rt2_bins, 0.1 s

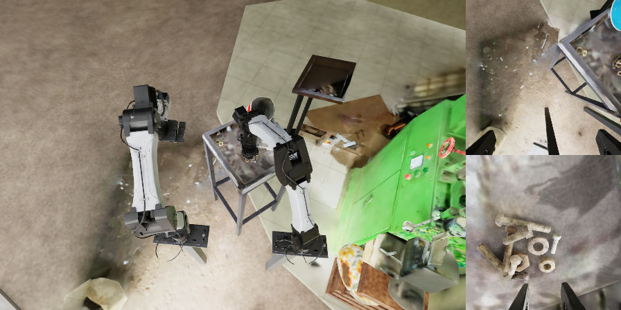R 352 -11 51, -2 -1 -100, -99 -17 3, 30. L 268 271 302, 47 -1 -88, -1 -100 1, 95. Camera -191 20 988, 50 3 -87, 8 -100 1

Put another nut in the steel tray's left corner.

0 128 128 128 128 128 128 173 128 128 128 128 128 128 0
